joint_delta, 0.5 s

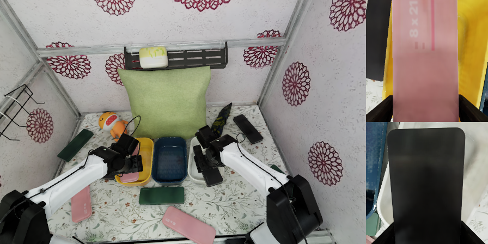R joints 25 90 67 -53 2 13, 302 -169 116, 25 5 -97, 22 -98 1, 70. L joints -28 90 65 -46 -13 -33, 318 173 106, 37 6 -93, 10 -99 -2, 76. Camera -60 -60 832, 65 -2 -76, -6 -100 -3

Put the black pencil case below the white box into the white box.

R482609589523558710460 L503512494554518569459
